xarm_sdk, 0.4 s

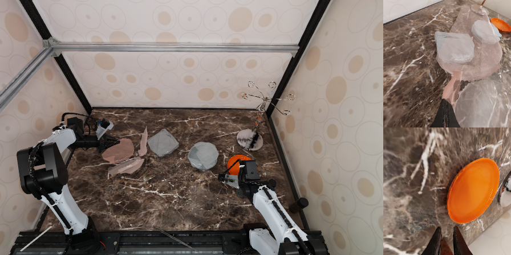R 237 -313 65, 48 -13 -87, 84 -23 50, 13. L 412 281 125, 35 -78 -52, -84 -51 20, 3. Camera -114 -64 893, 63 -2 -78, 0 -100 2
right.set_servo_cartesian([237.2, -312.9, 64.6, 150.2, -0.2, 74.5])
right.set_gripper_position(113)
left.set_servo_cartesian([411.7, 280.9, 125.0, 158.6, -56.2, -40.7])
left.set_gripper_position(25)

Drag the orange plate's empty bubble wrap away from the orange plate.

right.set_servo_cartesian([237.1, -313.0, 64.4, 150.2, -0.2, 74.5])
right.set_gripper_position(110)
left.set_servo_cartesian([407.0, 345.7, 140.6, 160.5, -58.3, -20.6])
left.set_gripper_position(4)
